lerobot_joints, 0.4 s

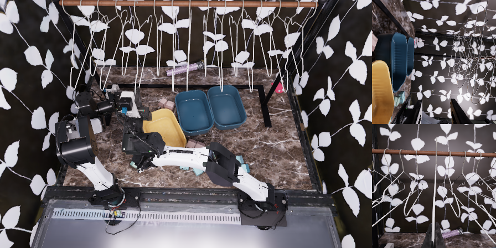R joints 79 134 117 77 70 -57, 256 178 410, 96 -1 29, -1 -100 0, 3. L joints 19 98 41 58 84 -95, 371 251 211, 42 -91 -1, 9 3 100, 36. Camera -170 9 961, 49 1 -87, 3 -100 0
{"right_j1.pos": 78.8, "right_j2.pos": 134.3, "right_j3.pos": 116.8, "right_j4.pos": 76.9, "right_j5.pos": 69.6, "right_j6.pos": -57.3, "right_grip.pos": 3, "left_j1.pos": 18.8, "left_j2.pos": 98.1, "left_j3.pos": 40.9, "left_j4.pos": 58.3, "left_j5.pos": 83.7, "left_j6.pos": -95.4, "left_grip.pos": 38}

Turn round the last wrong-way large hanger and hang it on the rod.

{"right_j1.pos": 78.8, "right_j2.pos": 134.5, "right_j3.pos": 116.9, "right_j4.pos": 76.4, "right_j5.pos": 68.2, "right_j6.pos": -57.3, "right_grip.pos": 0, "left_j1.pos": 18.8, "left_j2.pos": 98.1, "left_j3.pos": 40.9, "left_j4.pos": 58.3, "left_j5.pos": 83.7, "left_j6.pos": -95.4, "left_grip.pos": 38}
